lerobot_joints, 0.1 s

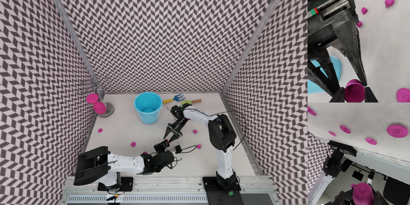R joints 32 119 90 -75 -54 41, 224 -3 127, -56 61 -56, -44 -79 -42, 38. L joints -76 83 33 12 -47 23, 201 2 129, 83 -36 -43, -56 -43 -71, 25. Camera -102 65 887, 64 2 -77, 0 -100 -2
{"right_j1.pos": 31.9, "right_j2.pos": 118.9, "right_j3.pos": 90.3, "right_j4.pos": -75.3, "right_j5.pos": -54.3, "right_j6.pos": 41.3, "right_grip.pos": 41, "left_j1.pos": -75.8, "left_j2.pos": 82.6, "left_j3.pos": 33.3, "left_j4.pos": 11.6, "left_j5.pos": -46.6, "left_j6.pos": 23.0, "left_grip.pos": 27}

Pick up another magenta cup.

{"right_j1.pos": 29.8, "right_j2.pos": 119.5, "right_j3.pos": 93.1, "right_j4.pos": -79.8, "right_j5.pos": -52.4, "right_j6.pos": 38.2, "right_grip.pos": 42, "left_j1.pos": -76.6, "left_j2.pos": 81.9, "left_j3.pos": 31.9, "left_j4.pos": 10.7, "left_j5.pos": -46.9, "left_j6.pos": 22.0, "left_grip.pos": 20}
